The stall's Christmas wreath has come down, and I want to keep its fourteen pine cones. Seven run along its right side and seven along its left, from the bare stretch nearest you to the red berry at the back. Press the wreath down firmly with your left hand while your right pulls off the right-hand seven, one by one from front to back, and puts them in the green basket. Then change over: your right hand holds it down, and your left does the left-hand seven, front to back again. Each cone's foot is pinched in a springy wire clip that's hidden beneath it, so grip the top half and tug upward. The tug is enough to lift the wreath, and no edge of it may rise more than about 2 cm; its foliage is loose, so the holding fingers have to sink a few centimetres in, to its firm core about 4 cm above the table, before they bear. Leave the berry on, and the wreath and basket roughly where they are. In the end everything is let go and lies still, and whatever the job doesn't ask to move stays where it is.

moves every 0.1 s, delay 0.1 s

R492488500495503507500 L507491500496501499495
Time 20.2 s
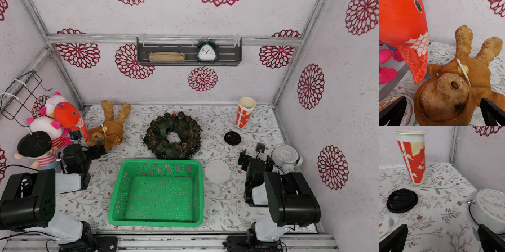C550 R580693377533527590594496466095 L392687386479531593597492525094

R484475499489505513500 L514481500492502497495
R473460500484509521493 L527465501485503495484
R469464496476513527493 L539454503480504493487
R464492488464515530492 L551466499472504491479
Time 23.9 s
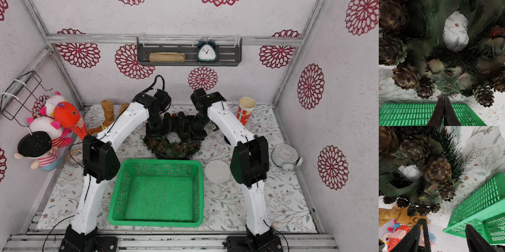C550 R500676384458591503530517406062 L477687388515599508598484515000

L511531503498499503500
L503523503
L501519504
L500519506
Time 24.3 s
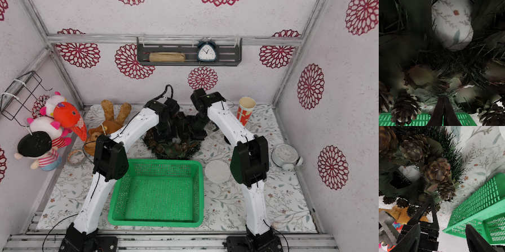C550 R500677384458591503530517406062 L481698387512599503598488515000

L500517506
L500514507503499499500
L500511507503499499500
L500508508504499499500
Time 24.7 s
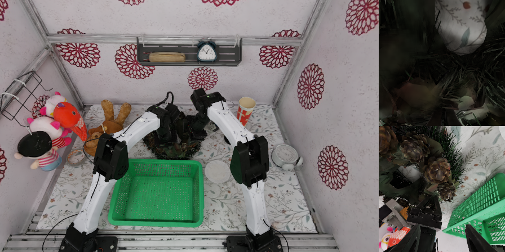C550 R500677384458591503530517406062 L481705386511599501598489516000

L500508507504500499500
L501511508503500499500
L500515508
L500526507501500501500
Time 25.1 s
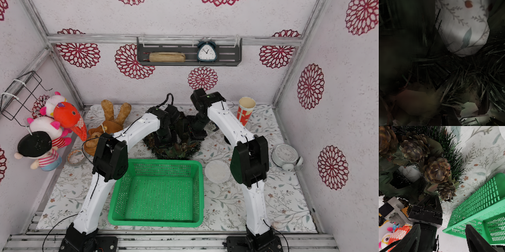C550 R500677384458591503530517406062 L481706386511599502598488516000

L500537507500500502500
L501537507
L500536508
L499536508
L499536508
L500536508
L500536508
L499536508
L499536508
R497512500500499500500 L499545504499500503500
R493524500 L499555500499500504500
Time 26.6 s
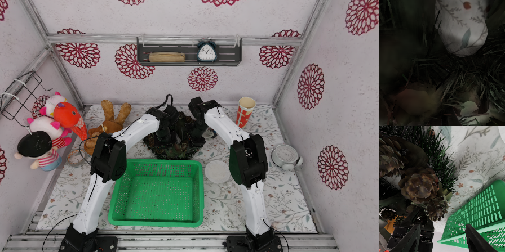C550 R500688381460592498532511406062 L481706386513599504598487516000

R495515510505500503500 L497571499495500507500
R496505510505500503500 L497571499495500507500
R496498509505500502500 L497571498495500507500
R497496507504500502500 L497571498495500507500
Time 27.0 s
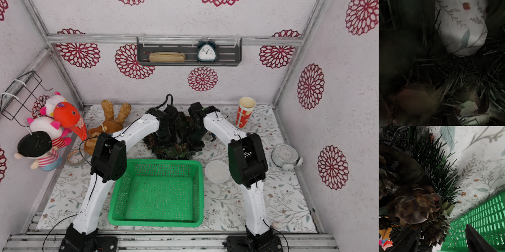C550 R499694382460591499532513406062 L481706387513599504598487516000

R498496505 L497571498495500507500
R499497504 L497571498495500507500
R499497503 L496571498495500507500
R500497502 L497571498495500507500
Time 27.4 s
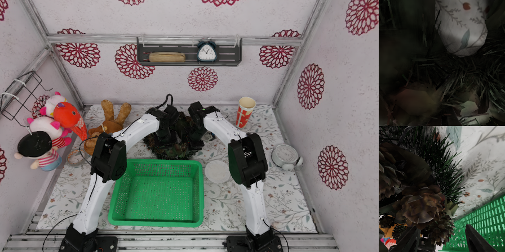C550 R499694383459591501532515406062 L481706387513599504598487516000

R500497502 L496571498495500507500
R500497501 L497571498495500507500
R500497501 L497571498495500507500
R500497500 L496571498495500507500
R500497500 L496571498495500507500
R500497500 L497571498495500507500
R500497500 L497571498495500507500
R500497500 L496571498495500507500
R500497500 L496571498495500507500
R500498500 L496571498495500507500
R500497500 L496571498495500507500
R500497500 L497571498495500507500
R500497500 L497571498495500507500
R500498500 L496571498495500507500
R500498500 L496571498495500507500
R500498500 L496571498495500507500
R500498500 L496571498495500507500
L496571498495500507500
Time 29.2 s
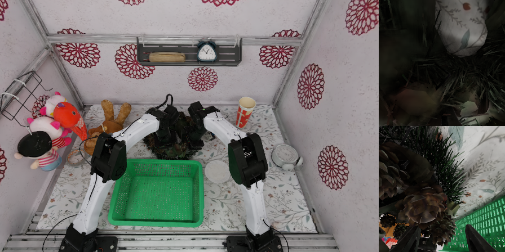C550 R498694384458591502532516407062 L481706387513599504598487516000

L496571498495500507500
L496571498495500507500
L496571498495500507500
L497571498495500507500
R501499500499500500460 L496571498495500507500
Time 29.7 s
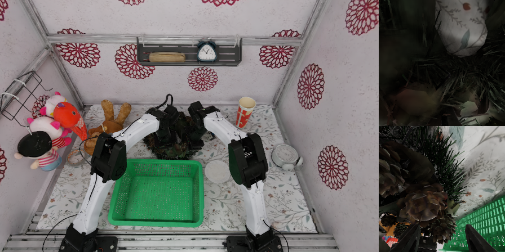C550 R498693384458591502532517407062 L481706387513599504598487516000

R501499501499500500460 L496571498495500507500
R500498501500500500460 L496571498495500507500
R500499498499500499469 L496571498495500507500
R500497499500500501469 L496571498495500507500
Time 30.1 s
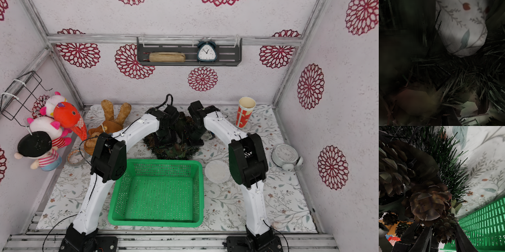C550 R498693384458591503532518407032 L481706387513599504598487516000

R500494500501500502469 L496571498495500507500
R500485501502499504490 L496571498495500507500
R499477500504499506490 L496571498495500507500
R505466498504499506490 L496571498495500507500
R512455496504499506490 L496571498495500507500
R513457495502498505490 L496571498495500507500
R511469496501498503490 L496571497495500507500
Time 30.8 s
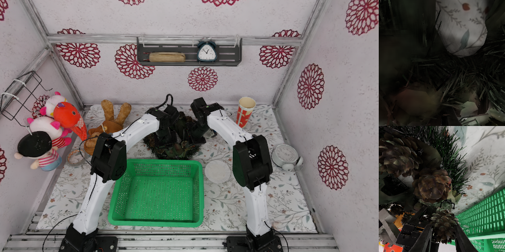C550 R500684384455589506530522407032 L481706387513599504598486516000

R506489497 L496571497495500507500
R503501495497498500490 L496571498495500507500
R501503497498498500490 L496570499495500507500
R500502499 L496570498495500507500
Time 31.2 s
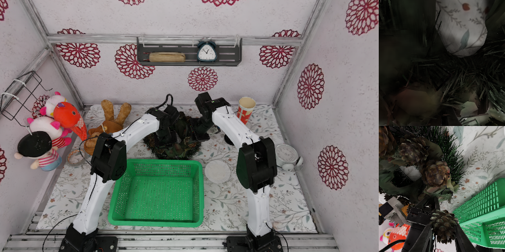C550 R502678383454589507530523407032 L481706387513599504598486516000

L496571497495500507500
L496571497495500507500
L496571498495500507500
R500502501 L497570499495500507500
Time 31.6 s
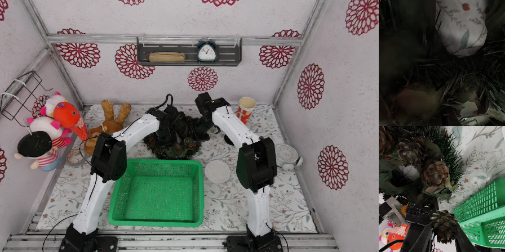C550 R502678383454589506531522408032 L481706387513599505598486516000

R500502502 L496570498495500507500
R500502502 L496571497495500507500
R500502502 L496571497495500507500
R500503501 L496571497495501507500
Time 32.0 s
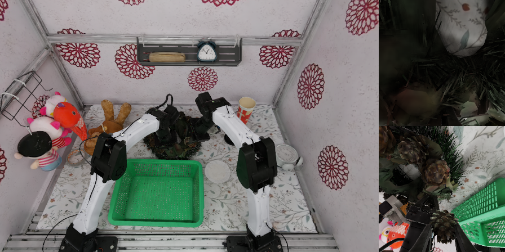C550 R502678383453588506532523408032 L481706387513599505598486516000

R500504500 L496569498495500507500
R500504500 L496569498495500507500
R500504484500493497490 L496570498495501507500
R500505467501487493490 L496571497495500507500
R496506441503477489490 L496571497495501507500
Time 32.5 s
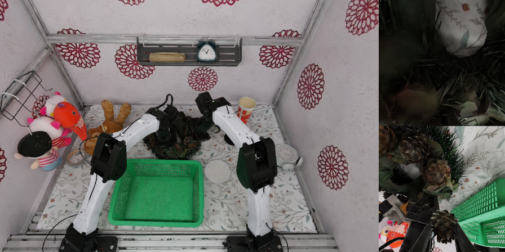C550 R503679382454588505534523409032 L481706387513599505598486516000

R492500423507469486490 L496571497495501507500
R485492418511463485490 L496570498495500507500
R484490423512462484490 L496570498495500507500
R483496428512462482490 L496570498495500507500
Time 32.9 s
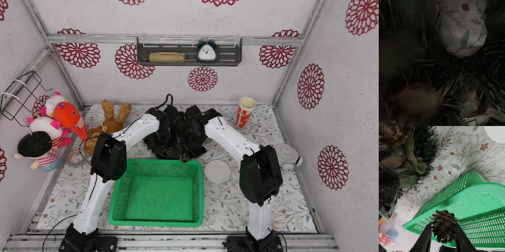C550 R497680359464593495563520425032 L481706387513599505598486516000

R483502428511463480490 L496571497495501507500
R482506428511464479490 L496571497495501507500
R482505429511464480490 L496571497495500507500
R487515442511469482490 L496570498495501507500
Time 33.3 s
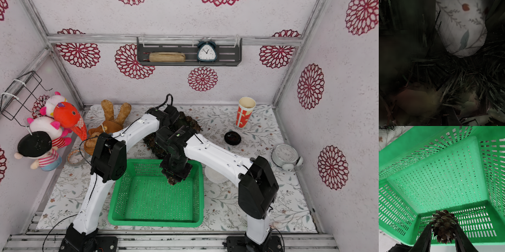C550 R486681333482598492591513460032 L481706387513599505598486516000

R490526455510474484490 L496570498495500507500
R497548476508485488490 L496570498495501507500
R502566490506493491490 L496571497495500507500
R504568501505498495490 L496571497495501507500
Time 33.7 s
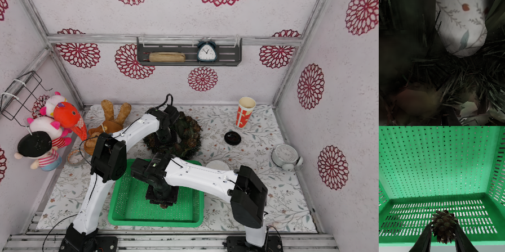C550 R481690316497600495599502488032 L481706387513599505598486516000

R498560506506500500490 L496571497495501507500
R493536508506500503524 L496570498495500507500
R492518507506500504524 L496570498495501507500
R493504506505500503521 L496570498495501507500
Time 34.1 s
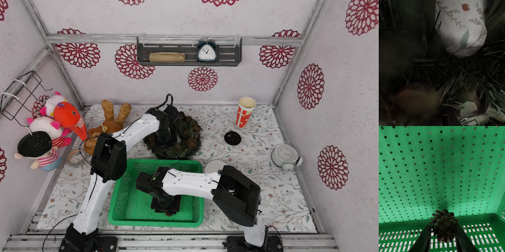C550 R483707316501600495599498488044 L481706387513599505598486516000

R499500504504500501500 L496571497495500507500
R509488510503500499500 L496571497495500507500
R515477517503500498500 L496571497495501507500
R525457530503500498500 L496570498495501507500
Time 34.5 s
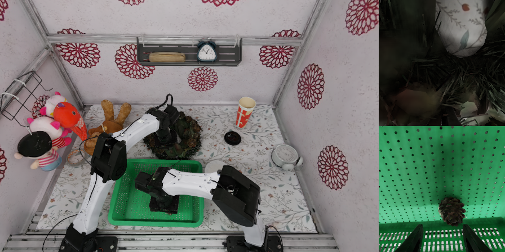C550 R481707317499600496599501489054 L481706387513599505598486516000

R533440540504500499500 L496569498495501507500
R542436549504501500500 L496570498495501507500
R549441551504501500500 L495571497495500507500
R554461555503505500500 L496571497494501507500
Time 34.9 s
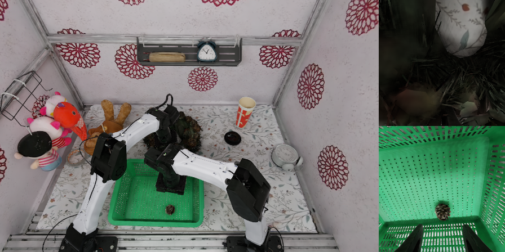C550 R488691332495600499599505484054 L482706387513599505598486516000

R555477558502509500500 L496571497495501507500
R552488561503511502506 L496570497495501507500
R546491563503512505506 L495571497494500507500
R535496567503513506506 L496570498495501507500
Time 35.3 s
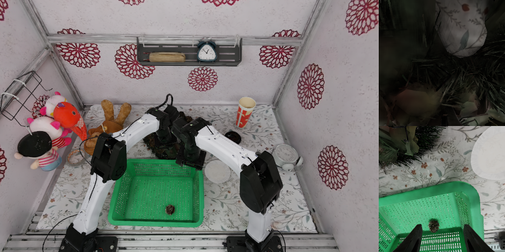C550 R506683354492600503595508469058 L482706387513599505598486516000

R526500572503514507500 L496571497495501507500
R504503573503513507500 L496571497495501507500
R486503570503513507500 L495571497494501507500
R477512552502510506500 L496570498495500507500
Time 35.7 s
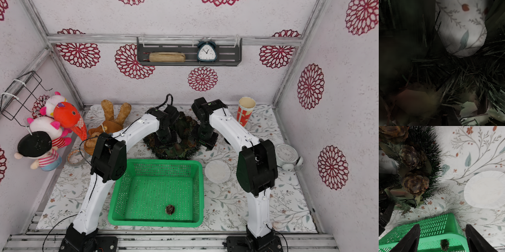C550 R514683380486599509587516454062 L482706387513599505598486516000

R477522532500509504500 L496571497495501507500
R488531511498506502500 L495571497494501507500
R492534505499504501500 L495571497494501507500
R494524502 L496571497495501507500
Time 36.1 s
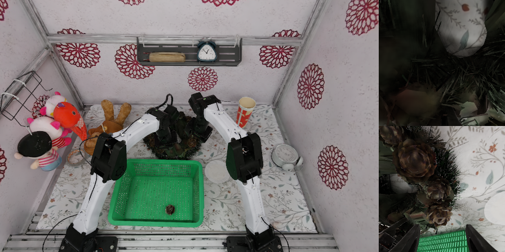C550 R510689391483598509583520448062 L482706387513599505598486516000

R495515502 L496571497494501507500
R494505504502502501500 L495571497494501507500
R495503502 L495571497494501507500
R496504500 L495571497495501507500
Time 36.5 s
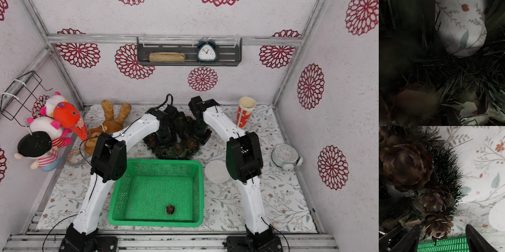C550 R509694392482598510582520447062 L482706387513599505598486516000

R497504499 L495571497494501507500
R498503499 L495571497494501507500
L496570497495500507500
L495571497494500507500
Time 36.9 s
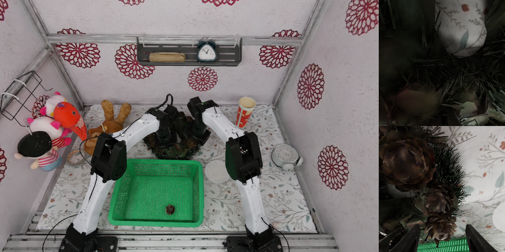C550 R508694392482598510582521446062 L482706387513599505598486516000

L495571497494501507500
L495571497494501507500
R499500499500500499460 L495571497494501507500
R497500499500500499460 L495571497494501507500
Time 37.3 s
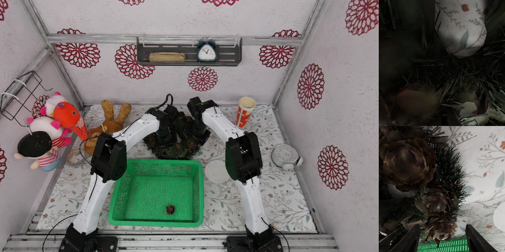C550 R508694392482598510582521446054 L482706387513599505598486516000

R497500499500500499460 L495571497494501507500
R501500498499500498463 L495571496494500507500
R501497499500500499463 L495571496494500507500
R500494500501499500463 L495571496494501507500
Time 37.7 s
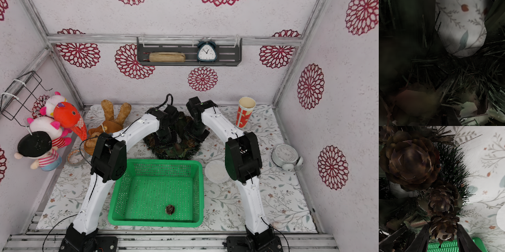C550 R507694392481597512581522446038 L482706387513599505598486516000

R499486502503499501490 L495571496494501507500
R498479503505499502490 L495571496494501507500
R502468502504499502490 L495571496494500507500
R505457500504499502490 L495571496494501507500
R506455499504499502490 L495571496494501507500
R506459497504499502490 L495571496494501507500
R507470495503499501490 L494571496494501508500
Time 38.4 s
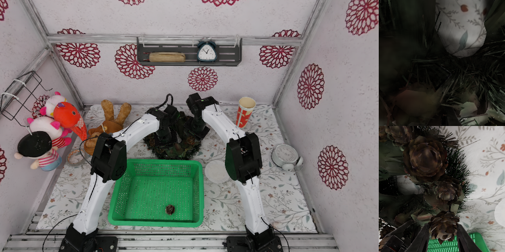C550 R506688393480597513581524447038 L482706387513599505598486516000

R506476496 L494571496494500508500
R505478498503499501490 L495571496494501508500
R504478500503499502490 L494571496494501508500
R504478501504499502490 L494571496494500508500
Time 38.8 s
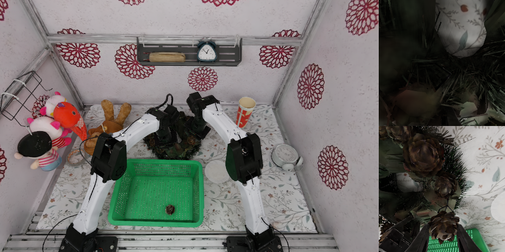C550 R507687391481597512581522446038 L482706387513599505598486516000

R504478501504499502490 L494571496494500508500
R503481501504499502490 L494571496494501508500
R502486501503499501490 L494571496494501508500
R500493500 L494571496494501508500
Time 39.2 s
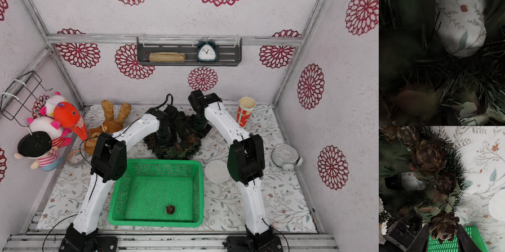C550 R508682392480597515581525447038 L482706387514599505598486516000

L494571496494501508500
R500504499 L494571496494500508500
R500504500 L494571496494500508500
R500504500 L494571496494501508500
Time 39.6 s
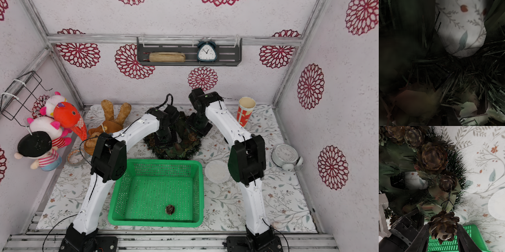C550 R508680392479597516581526448038 L482706387514599505598486516000

R500504500 L494571496494501508500
R500504500 L494571496494501508500
R500504500 L494571496494501508500
R500504500 L494571496494501508500
R500503500 L494571496494500508500
R500503500 L494571496494501508500
R500503500 L494571496494501508500
R500503500 L494571496494500508500
R500503500 L494571496494500508500
R500503500 L494571496494501508500
R500503500 L494571496494501508500
R500503500 L494571496494501508500
R496502484500494499490 L494571496494500508500
R492500469500488497490 L494571496494501508500
R486493445501480496490 L494571496494501508500
R477476431506472497490 L494571496494500508500
R474470422509467497490 L494571496494501508500
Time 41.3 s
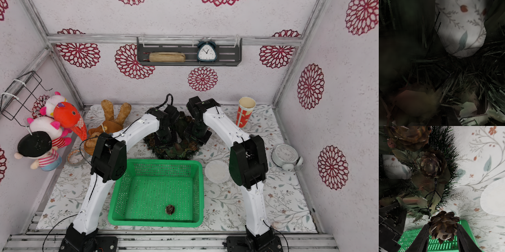C550 R507686379483598506588518456038 L482706387514599505598486516000

R475472422509466497490 L494571496494501508500
R480491429507470495490 L494571496494501508500
R484509434504475493490 L494571496494501508500
R488528445502485492490 L494571496494501508500
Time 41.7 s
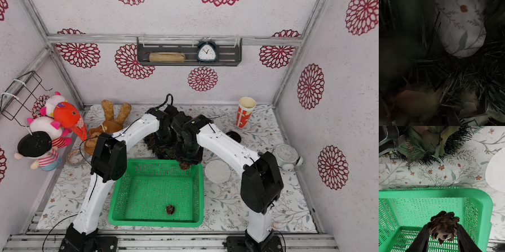C550 R498681351484599504598516490038 L482706387514599505598486516000

R489538454501493492490 L494571496494501508500
R489543463501499493490 L494571496494500508500
R488545468501503495490 L494571496494501508500
R487543474501504496490 L494571496494501508500
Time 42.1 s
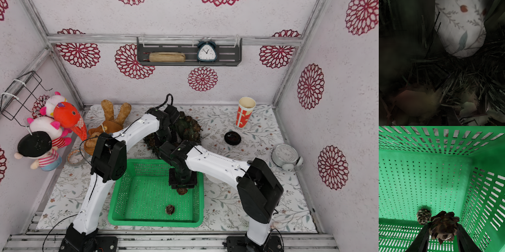C550 R496696332495600498600505504038 L482706387514599505598486516000

R488542477501505496490 L494571496494500508500
R491527489502505497518 L494571496494500508500
R494513498503504499518 L494571496494501508500
R496500504503504501516 L494571496494501508500
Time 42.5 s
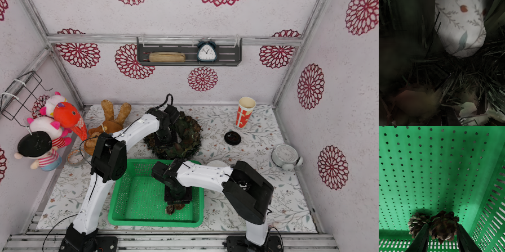C550 R493708324500600497600500503046 L482706387514599505598486516000

R499496505503503500500 L494571496494501508500
R504482510502503499500 L494571496494501508500
R507468516502502499500 L494571496494500508500
R513446530502502499500 L494571496494501508500
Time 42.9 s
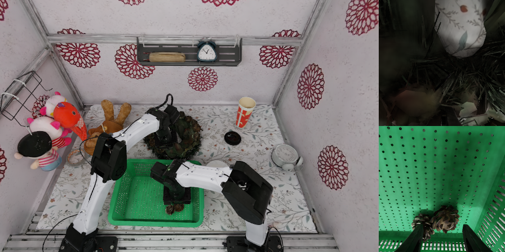C550 R492707325499600497600501502054 L482706387514599505598486516000

R519431539 L494571496494501508500
R529433551504501499500 L494571496494501508500
R538443556505502498500 L494571496494501508500
R545464562506503497500 L494571496494501508500
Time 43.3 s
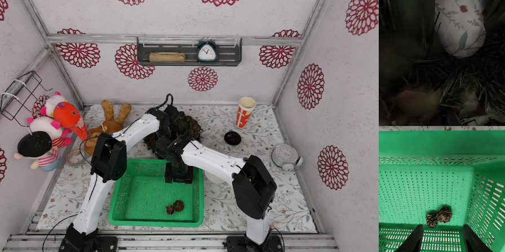C550 R494689341494600502600506496054 L482706387514599505598486516000

R544478567507503497500 L494571496494501508500
R539489572508504497500 L494571495494501508500
R533495576509504497500 L494571496494501508500
R524494579510504498505 L494571496494501508500
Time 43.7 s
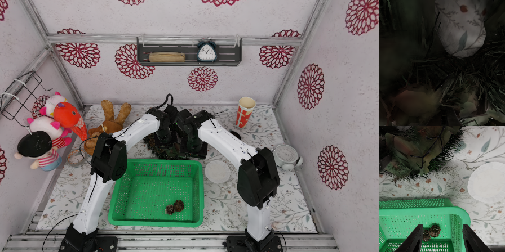C550 R507682365494599510599507488054 L482706387514599505598486516000

R518491582510503499505 L494571496494500508500
R507495576510503500500 L494571496494501508500
R501502567508503499500 L494571496494501508500
R500519542502502497500 L494571496494501508500
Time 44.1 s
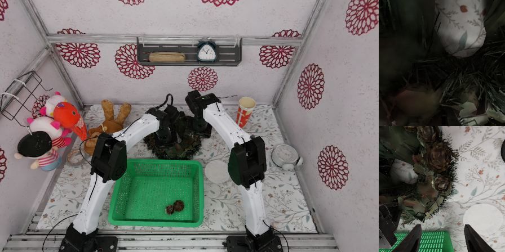C550 R512680392493598521598511482058 L482706387514599505598486516000

R501533525499501496500 L494571496494501508500
R504540509497500496500 L494571495494501508500
R505539508499500497500 L494571495494501508500
R504525509 L494571496494501508500
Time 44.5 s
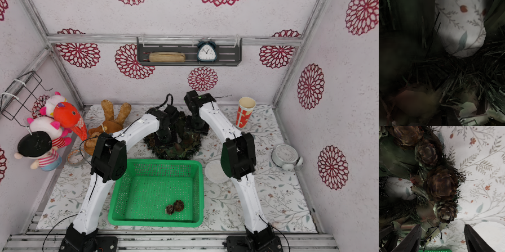C550 R511691399496598519598508481058 L482706387514599505598486516000

R502512511 L494571496494500508500
R501503511503500500500 L494571496494501508500
R502501508 L494571495494501508500
R503501507 L494571495494501508500
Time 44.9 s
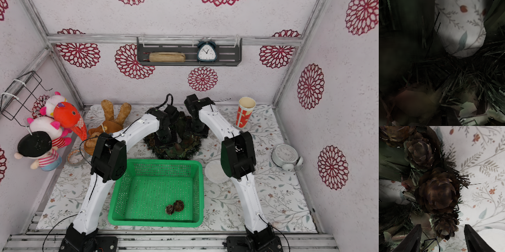C550 R511695400496598519598508482058 L482706387514599505598486516000

R502501506 L494571495494500508500
R502500506 L494571495494500508500
R501499504 L494571496494500508500
R500498503 L494571496494501508500
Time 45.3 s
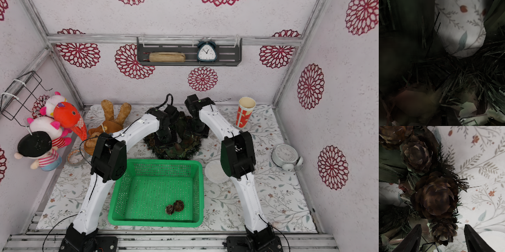C550 R512696401496598519598507481058 L482706387514599505598486516000

R500498502 L494571495494501508500
L494571495494501508500
L494571496494501508500
L494571496494500508500
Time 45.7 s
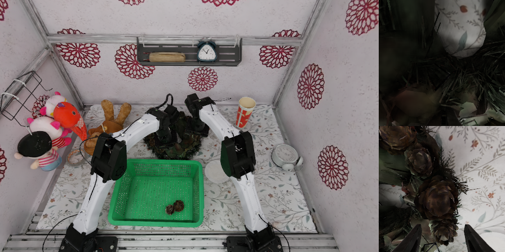C550 R512695402496598520598508482058 L482706387514599505598486516000

L494571495494501508500
L494571495494501508500
R500501499500500500460 L494571495494501508500
R500501499500500500460 L494571495494501508500
R500501499500501500460 L494571495494501508500
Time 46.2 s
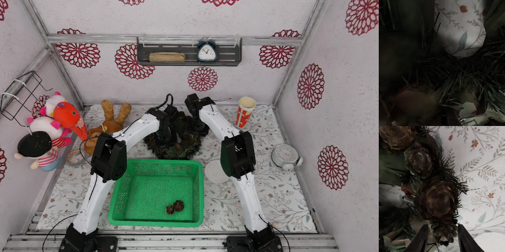C550 R512695402496598520598508481036 L482706387514599505598486516000

R500500499500500500470 L494571495494501508500
R500498500501500500470 L494571495494501508500
R499495502502500501470 L494571495494501508500
R498486505505501502490 L494571495494501508500
R497478508507501503490 L494571495494500508500
R498466506507500502490 L494571496494501508500
R499455502507500502490 L494571496494501508500
